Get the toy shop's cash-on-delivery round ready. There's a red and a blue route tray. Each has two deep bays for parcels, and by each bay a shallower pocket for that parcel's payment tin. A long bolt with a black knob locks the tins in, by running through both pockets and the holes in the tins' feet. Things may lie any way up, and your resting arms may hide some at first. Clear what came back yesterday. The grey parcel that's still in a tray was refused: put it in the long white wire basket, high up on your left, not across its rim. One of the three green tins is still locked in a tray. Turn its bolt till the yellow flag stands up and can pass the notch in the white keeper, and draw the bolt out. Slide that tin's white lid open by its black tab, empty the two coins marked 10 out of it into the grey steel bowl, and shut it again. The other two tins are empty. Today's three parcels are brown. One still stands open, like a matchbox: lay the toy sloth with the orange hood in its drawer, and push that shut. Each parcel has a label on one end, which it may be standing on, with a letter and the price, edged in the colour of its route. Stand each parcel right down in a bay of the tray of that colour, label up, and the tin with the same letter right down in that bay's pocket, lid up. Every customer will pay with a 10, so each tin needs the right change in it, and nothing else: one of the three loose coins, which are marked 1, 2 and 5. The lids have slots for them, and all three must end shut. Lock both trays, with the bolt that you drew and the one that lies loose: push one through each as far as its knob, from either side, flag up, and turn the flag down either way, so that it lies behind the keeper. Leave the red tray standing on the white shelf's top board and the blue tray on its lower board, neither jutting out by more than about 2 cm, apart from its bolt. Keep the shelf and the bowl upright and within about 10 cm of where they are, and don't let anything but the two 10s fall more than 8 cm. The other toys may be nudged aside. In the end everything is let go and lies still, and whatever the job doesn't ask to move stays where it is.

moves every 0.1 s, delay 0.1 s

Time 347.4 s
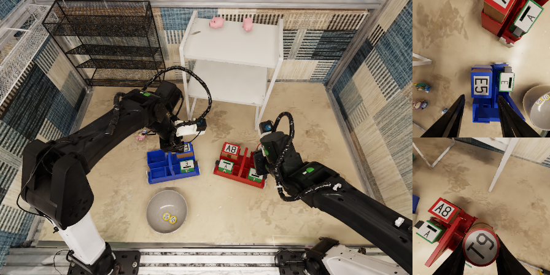C559 R546656330494573568597489520043 L477659339526596508520503402052

R498510502
R499511501499501499490
R499511500
R499509501
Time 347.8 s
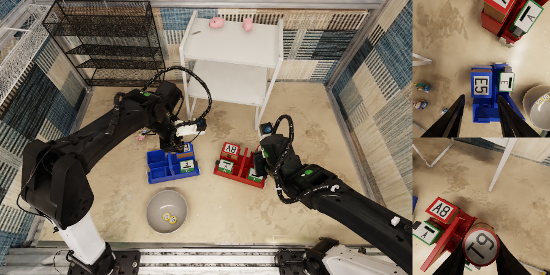C559 R546658330494573569598490519043 L477659339526596508520503402052

R498507500
R498505501
R498505500
R499505500
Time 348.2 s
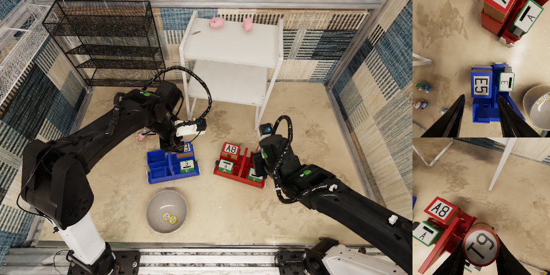C559 R546659330494573569598490519043 L477659339526596508520503402052

R499505500
R499505499
R499503498
R499502496
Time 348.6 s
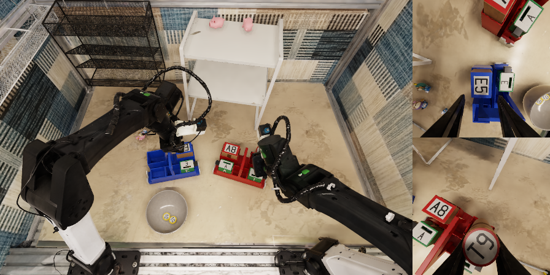C559 R545660330495573568598489519043 L477659339526596508520503402052

R499501495
R499501495
R499499495
R501499497
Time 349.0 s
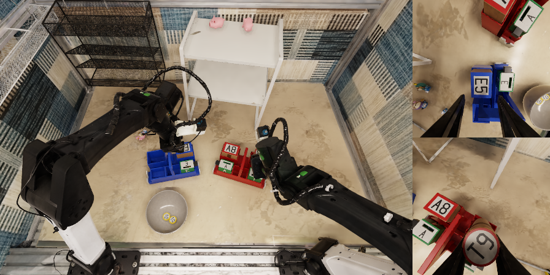C559 R544661329495574568597489520043 L477659339526596508520503402052

R502499498
R502499498499500500490
R501500499
R501502499498499501490
R500504499497499502490
R500508499494499502490
R500510498491498503490
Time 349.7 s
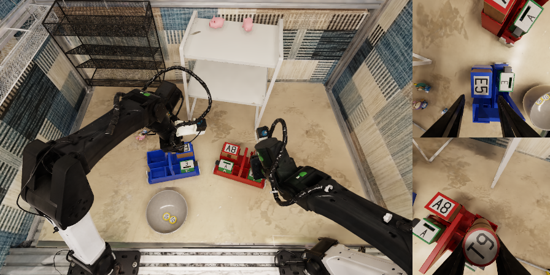C559 R544661328494574567597489520043 L477659339526596508520503402052

R500511499488498503490
R501511500487498503490
R500511501486498503490
R500512501486498503490
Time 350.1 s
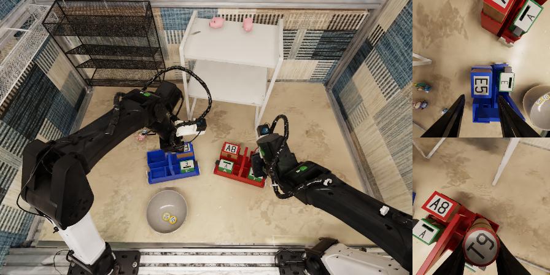C559 R545663330492579561598494520043 L477659339526596508520503402052

R500513501487498503490
R500513502488498503490
R500513502491498503490
R500512503493498502490
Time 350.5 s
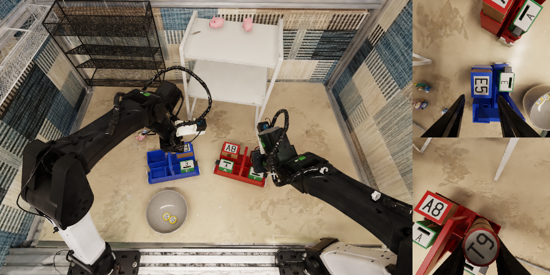C559 R546667331491584553598498519043 L477659339526596508520503402052

R497506503496497503490
R496504503498497502490
R495504503499497502490
R496506503499497502490
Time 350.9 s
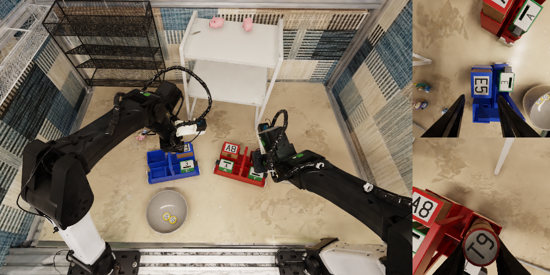C559 R546669331491585551598499518043 L477659339526596508520503402052

R497506502499497502490
R498507500499497501490
R499508498498497500490
R499507498498498500490
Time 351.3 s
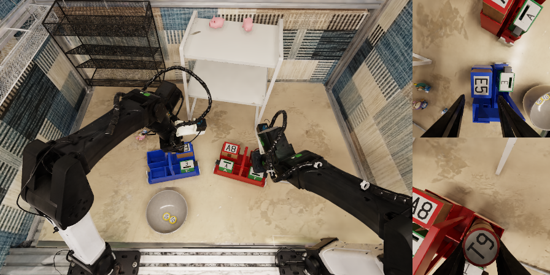C559 R545671332490585551598500519043 L477659339526596508520503402052

R500506498498498500490
R500505498498498500490
R500504498498498500490
R500504498498498500490
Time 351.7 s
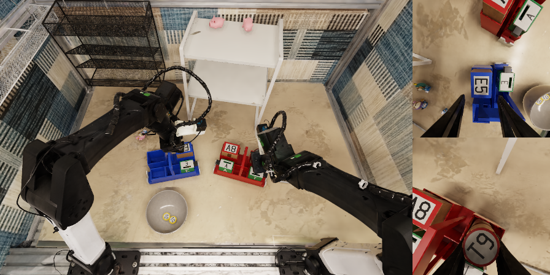C559 R545671332490586551598500519043 L477659339526596508520503402052

R500504498498498500490
R500504498498498500490
R500503498
R499502498
hold
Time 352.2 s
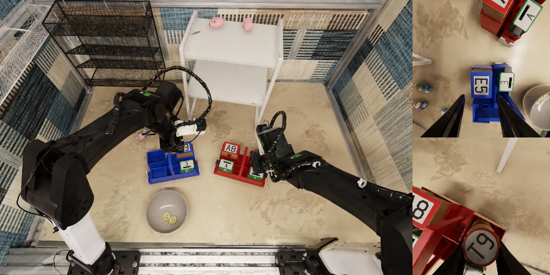C559 R545672332490586550598500520043 L477659339526596508520503402052

hold
hold
R500501498499499500514
R501502497498499500510
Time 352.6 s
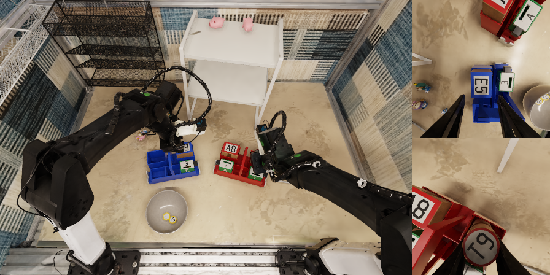C559 R545672331489586550598500520045 L477659339526596508520503402052

R503500493497500499505
R506497489496501498500
R508487481496501498500
R509476475495502498500
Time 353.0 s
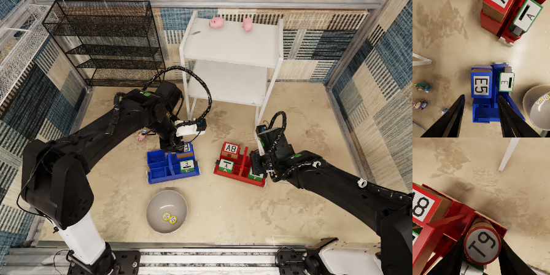C559 R546672330489587548598500521052 L477659339526596508520503402052

R511468474495505501500
R512464477495510503500
R518469481493520508500
R525474483489528511500
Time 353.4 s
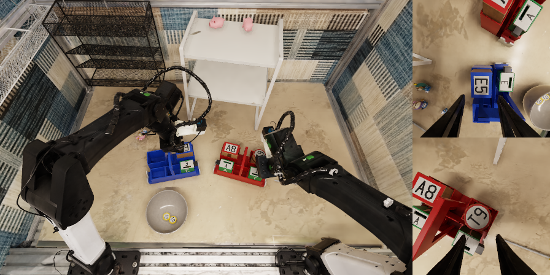C559 R549665324490589545599502517052 L477659339526596508520503402052

R535483483486536514500
R540486483484541516500
R541490482484542517500
R540491482484543517500
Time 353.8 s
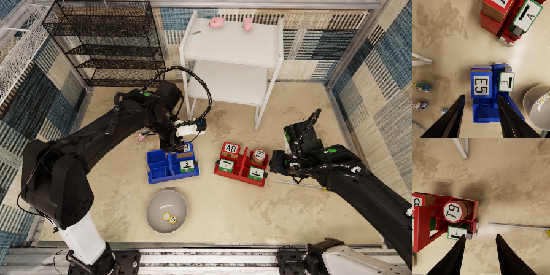C559 R560661321493593536597514481052 L477659339526596508520503402052

R538494483485542517500
R537496483485542517500
R538500484484541517500
R538502484483541517500
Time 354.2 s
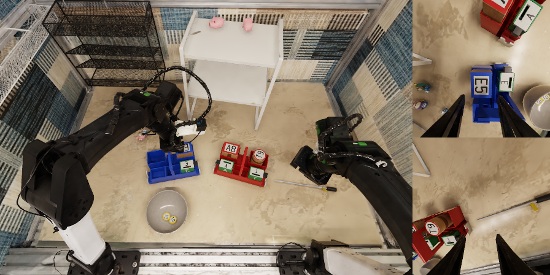C559 R577661317492597524571522434052 L477659339526596508520503402052

R538504485483541517477
R537505485483541517477
R538508486483541517488
R538510486483541516500
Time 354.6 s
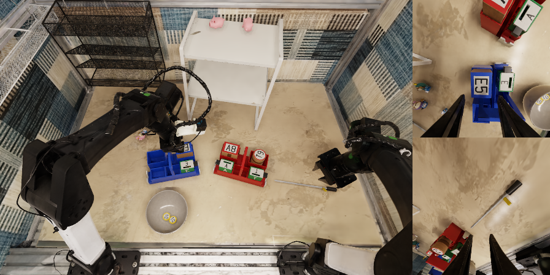C559 R591664314486598515537519409029 L477659339526596508520503402052

R536513487484539515500
R533516487485536514500
R524514489488527511500
R516510491491519509500
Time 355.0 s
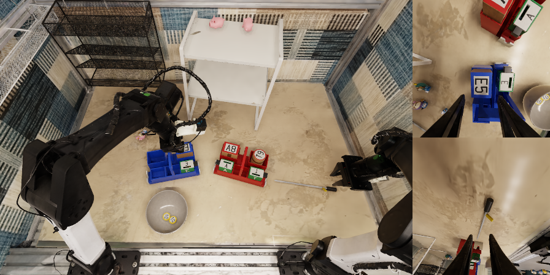C559 R607672311476597507493506400029 L477659339526596508520503402052

R505502495494510506500
R500497497497505504500
R497495498497503502500
R497494497497503502500
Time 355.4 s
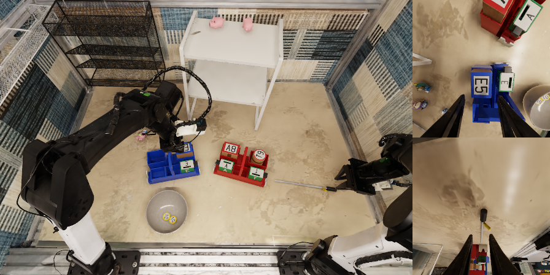C559 R609674310473596507486503401029 L477659339526596508520503402052

R497494497497502502500
R497494497497502502500
R497495497497502502500
R496498496497501502500
